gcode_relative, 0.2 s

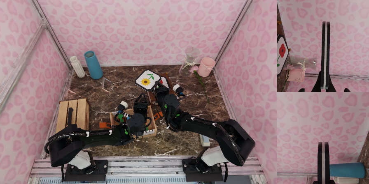R 369 -74 261, 98 21 -2, -1 -1 -100, 12. L 282 6 260, 99 -15 -1, 2 3 100, 43. Camera -136 20 940, 55 1 -83, -1 -100 -2

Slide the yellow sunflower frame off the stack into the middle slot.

T1 G91 G1 X0.0 Y0.0 Z0.0 A0.0 B0.0 C0.0 S0.0
T2 G91 G1 X7.2 Y-1.8 Z0.7 A0.0 B-0.1 C-0.1 S44.0
